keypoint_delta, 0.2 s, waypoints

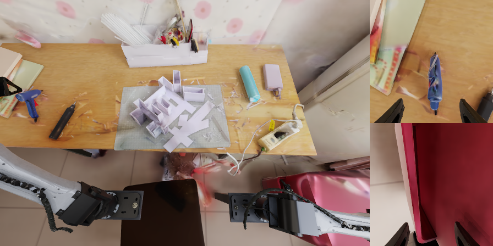R 578 925 -97, 45 89 1, 89 -45 5, 60. L -650 438 321, -11 87 48, 98 1 19, 73. Camera 1291, -1 92 40, 100 1 0

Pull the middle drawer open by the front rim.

R490505501483504501495508500 L500499500496501500505501502
